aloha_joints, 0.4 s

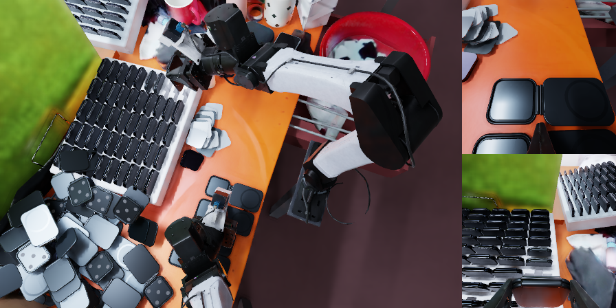R joints -23 82 47 3 -24 -15, 406 -318 175, 87 8 -49, 9 -100 0, 58. L joints -39 103 29 24 38 33, 196 -77 13, 1 -80 -59, -100 -3 3, 0. Camera 146 7 770, 11 -28 -96, -93 -36 0
[-0.689, 1.791, 0.509, 0.423, 0.666, 0.575, 0.00, -0.403, 1.438, 0.814, 0.057, -0.418, -0.266, 0.62]

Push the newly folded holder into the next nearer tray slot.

[-0.697, 1.837, 0.501, 0.498, 0.648, 0.563, 0.00, -0.368, 1.633, 0.718, 0.514, -0.424, -0.174, 0.50]
